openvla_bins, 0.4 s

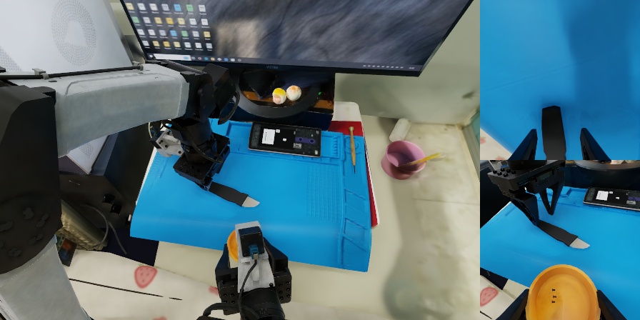R 10 150 477, -16 -49 85, 98 -14 11, 63. L -63 37 588, 9 57 82, 47 -75 47, 44. Camera 542, -4 -54 -84

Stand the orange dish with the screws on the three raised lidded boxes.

114 93 149 128 130 129 59 105 125 87 142 143 159 118
